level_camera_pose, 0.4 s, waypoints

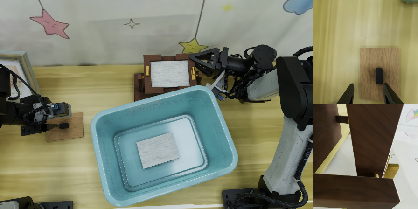R 127 623 359, -98 -1 19, -1 -100 -10, 20. L -277 675 189, 43 89 18, 13 14 -98, 45. Camera 726, 3 95 33, 100 -3 0
R532656340402499519499400490020 L431669297543589518513514402045

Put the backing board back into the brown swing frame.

R532655340402498519499401488010 L432669296545587518513514402045
